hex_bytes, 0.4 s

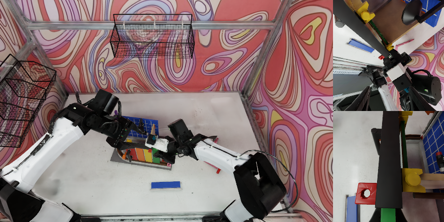R -46 754 379, -72 69 11, 14 -1 99, 11. L -118 613 368, 63 77 6, 49 -46 74, 54. Camera 872, 0 77 64, 100 0 0

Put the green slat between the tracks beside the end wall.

83C80483C800800800E4B8008008008008008005F4
